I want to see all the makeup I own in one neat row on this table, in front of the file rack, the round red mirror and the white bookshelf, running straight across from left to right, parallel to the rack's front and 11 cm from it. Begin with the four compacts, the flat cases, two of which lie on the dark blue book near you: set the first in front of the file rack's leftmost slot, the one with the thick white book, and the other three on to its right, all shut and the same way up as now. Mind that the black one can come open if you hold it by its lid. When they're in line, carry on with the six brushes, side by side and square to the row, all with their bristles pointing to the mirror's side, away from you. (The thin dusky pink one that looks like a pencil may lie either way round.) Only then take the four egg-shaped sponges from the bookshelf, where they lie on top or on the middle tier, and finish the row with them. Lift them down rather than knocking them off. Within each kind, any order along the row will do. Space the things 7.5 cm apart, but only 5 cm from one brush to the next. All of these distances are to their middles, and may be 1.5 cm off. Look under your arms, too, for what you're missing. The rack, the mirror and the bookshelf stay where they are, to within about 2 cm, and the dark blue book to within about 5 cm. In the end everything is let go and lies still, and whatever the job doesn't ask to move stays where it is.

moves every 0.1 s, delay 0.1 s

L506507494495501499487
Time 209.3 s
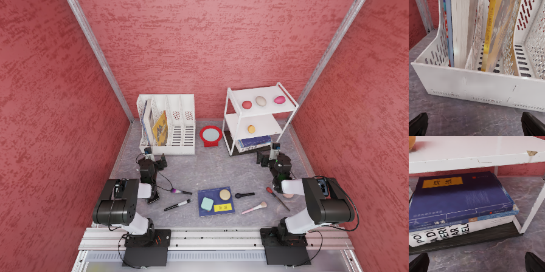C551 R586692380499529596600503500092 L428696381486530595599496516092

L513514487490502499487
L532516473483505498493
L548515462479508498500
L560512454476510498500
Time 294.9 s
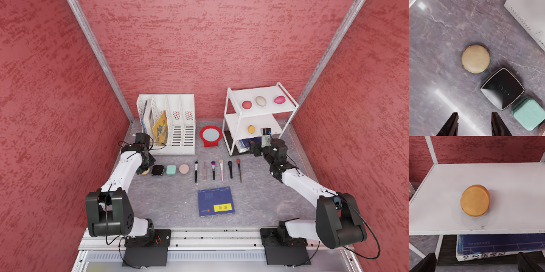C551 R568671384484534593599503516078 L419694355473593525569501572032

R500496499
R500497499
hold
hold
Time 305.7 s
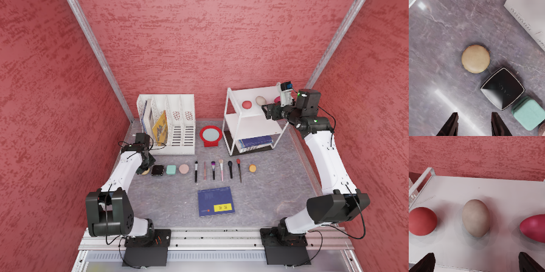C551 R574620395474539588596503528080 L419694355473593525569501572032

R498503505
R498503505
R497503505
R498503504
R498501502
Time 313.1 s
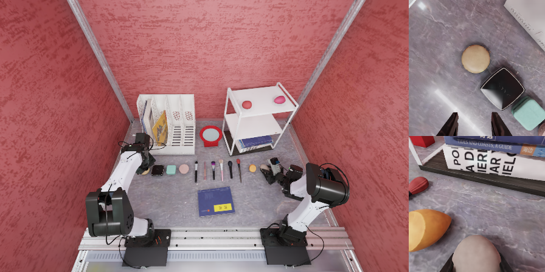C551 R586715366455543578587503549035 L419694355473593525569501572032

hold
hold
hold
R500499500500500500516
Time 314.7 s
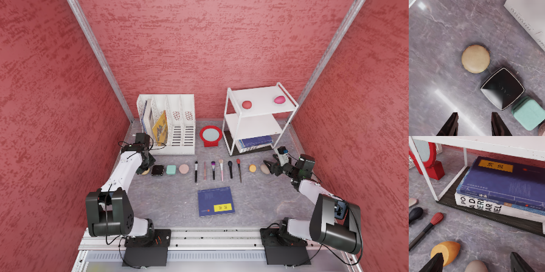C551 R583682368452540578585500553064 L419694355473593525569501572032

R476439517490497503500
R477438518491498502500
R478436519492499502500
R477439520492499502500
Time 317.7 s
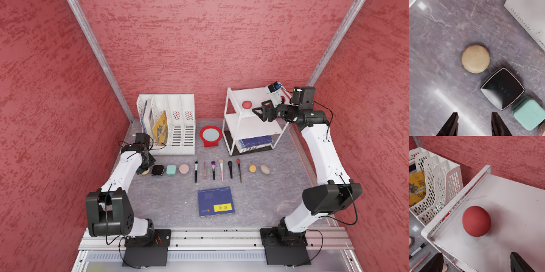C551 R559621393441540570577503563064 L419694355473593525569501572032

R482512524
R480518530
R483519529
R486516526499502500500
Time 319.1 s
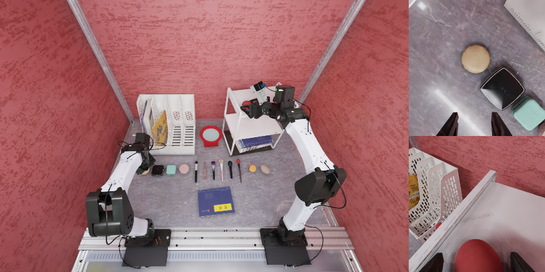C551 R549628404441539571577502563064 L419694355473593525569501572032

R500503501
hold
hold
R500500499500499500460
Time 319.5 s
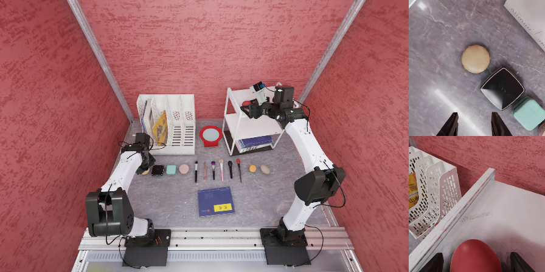C551 R549628405441539571578502563064 L419694355473593525569501572032

R500500500500499500460
R500500500500499500475
R500500500500499500489
R500497499499499500489
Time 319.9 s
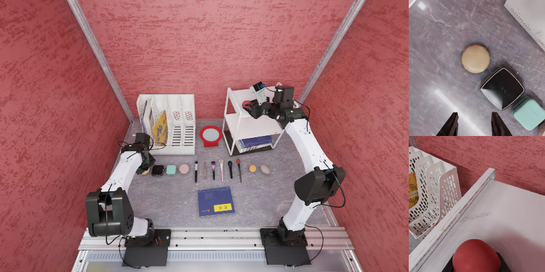C551 R549628405441539571578502563032 L419694355473593525569501572032

R499495498499498500489
R507490487
R515489475499497500490
R527490459499497499490
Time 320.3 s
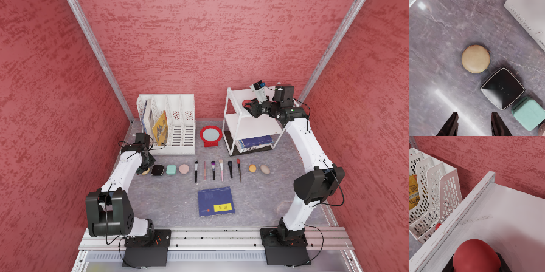C551 R549628405441539570577503564032 L419694355473593525569501572032

R540487445501497499490
R546488439504499499490
R546493441506499499490
R543519454505502499490
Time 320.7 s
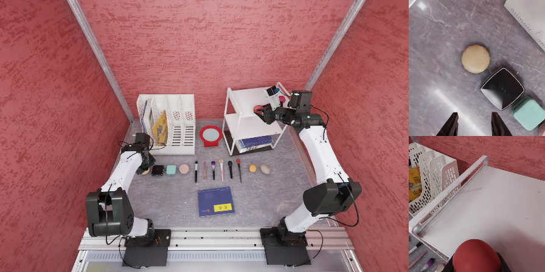C551 R562627392442540571578503562032 L419694355473593525569501572032

R542540467506505499490
R540559475505508499490
R539563480506509498490
R539558483508509497490
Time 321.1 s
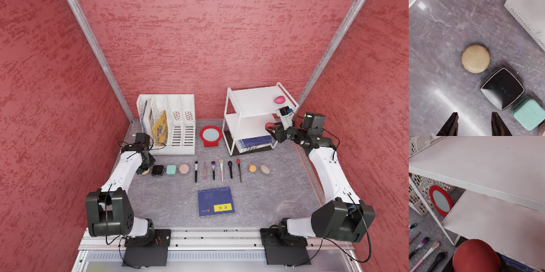C551 R576645380449543575584505554032 L419694355473593525569501572032

R540553485510509497490
R541552485511509496490
R541553486511509496490
R540552487511509495490
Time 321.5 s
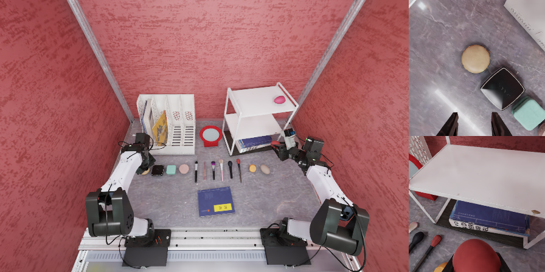C551 R592674373461544581591505541032 L419694355473593525569501572032

R540552488511509494490
R535555492510507495490
R530557493508506495490
R518552496508503496490
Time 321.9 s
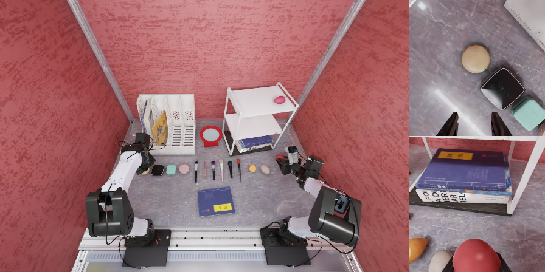C551 R603698368472545585595504530032 L419694355473593525569501572032

R509545499507500496490
R503530500506499497490
R501520499505498498490
R501504500505498498490
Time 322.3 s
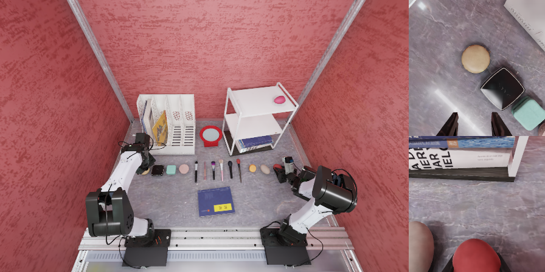C551 R605715366473546585596505528032 L419694355473593525569501572032

R500499499504498499490
R499496498503499499490
R498498497
R498500495
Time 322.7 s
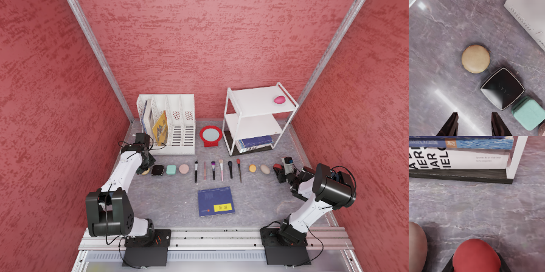C551 R606714367474543586596502528032 L419694355473593525569501572032

R498501494
R498502495
R499500497
hold
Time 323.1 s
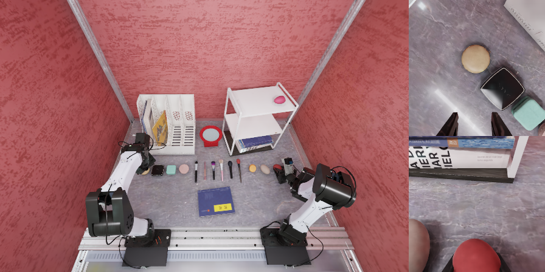C551 R605715366473543586596503529032 L419694355473593525569501572032

hold
hold
hold
hold
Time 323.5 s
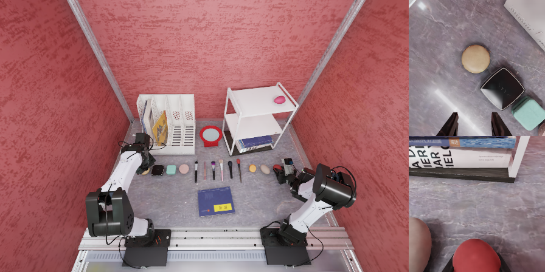C551 R605715366473543586596503529032 L419694355473593525569501572032

R500499500500500500516
R500499500500500500516
R500499500500500500511
hold
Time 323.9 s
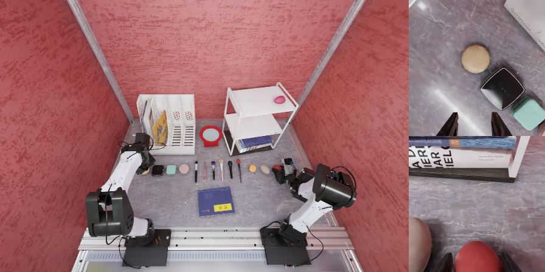C551 R605715366473543586596503529046 L419694355473593525569501572032

R499497497498500501500
R497495493495499503500
R499480489494501504500
R500469487493502504500
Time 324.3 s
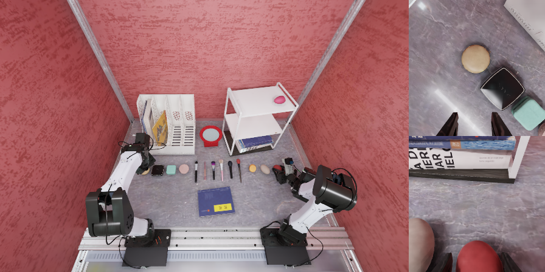C551 R605713365472544585596504529046 L419694355473593525569501572032

R499450496494507503540
R498438505494512503540
R494434515494516503523
R491435521493520504500
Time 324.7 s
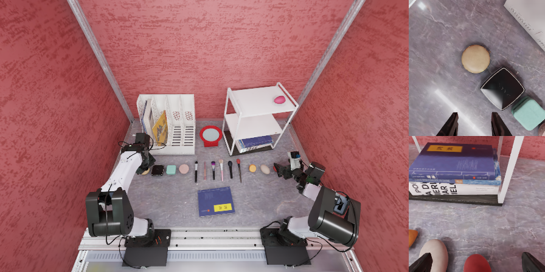C551 R605692366477541588597501525086 L419694355473593525569501572032

R492440523492522505500
R495441523491524504500
R497438523492525503500
R496435522494525502500
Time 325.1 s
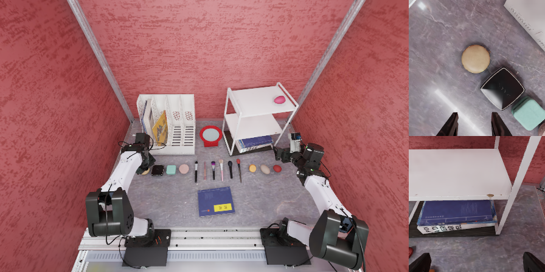C551 R598667375488541590599502513088 L419694355473593525569501572032

R497435521495525501500
R498439522494525501500
R498442524494525501500
R496441525495524501500
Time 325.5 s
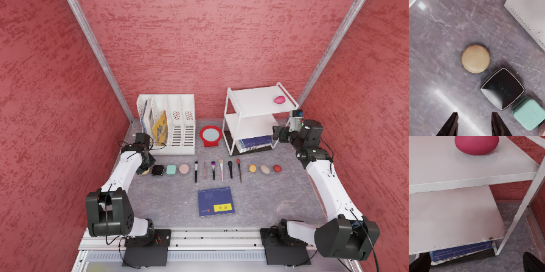C551 R592640383501539592600502498088 L419694355473593525569501572032

R497448528497521500500
R499457531498518500500
R505484527497513500500
R507504524497509500500
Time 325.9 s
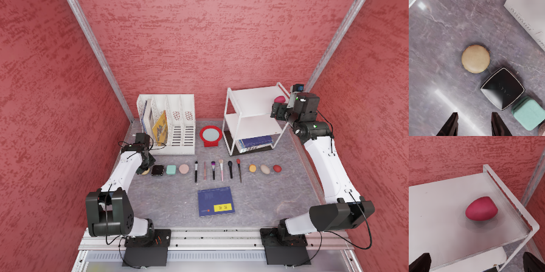C551 R588619394513537592599503485088 L419694355473593525569501572032

R507514513496506500500
R505508509498505500500
R503501506500505500500
R503498505501505500500
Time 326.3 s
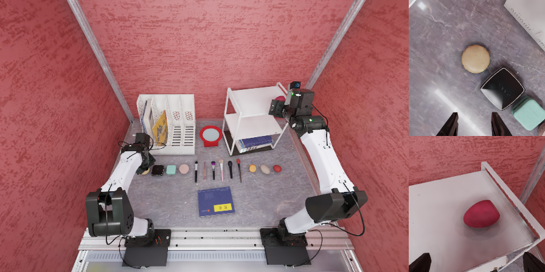C551 R588621397515541590598502482088 L419694355473593525569501572032

R503498505502505500500
R504498505502504500500
R503498505502504500500
R502497505
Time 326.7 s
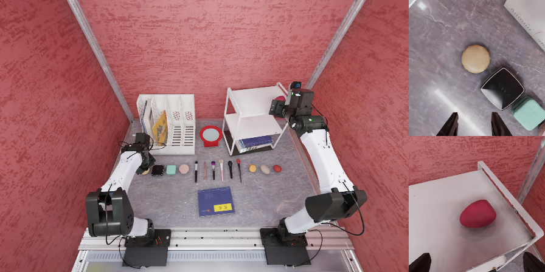C551 R589622398518541589598502479088 L419694355473593525569501572032

R500496503
R499495502
R498495501
R498497500
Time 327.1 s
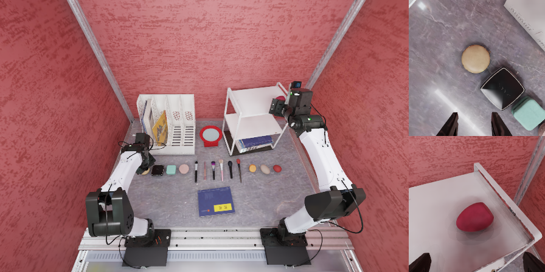C551 R590622399520540589597503477088 L419694355473593525569501572032

R499498500
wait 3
R501504510
R503507521500498500500
R507513532
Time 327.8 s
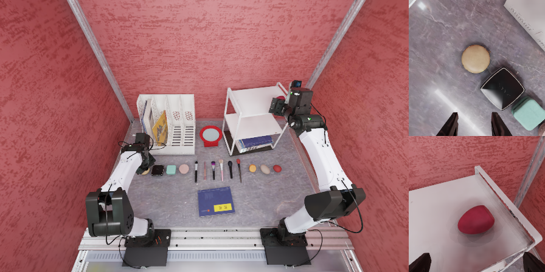C551 R589621400520539590597503477088 L419694355473593525569501572032

R509519538
R511519534
R509514529
R505507520501499499500
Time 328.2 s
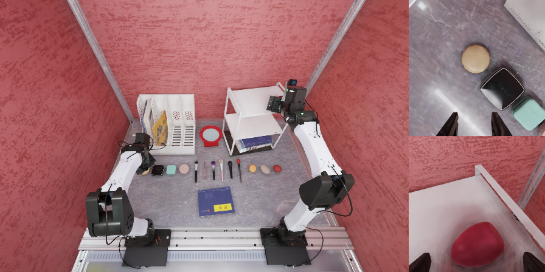C551 R592628412520541589597503477088 L419694355473593525569501572032

R504501514
R504499508
R503499504
R503501503
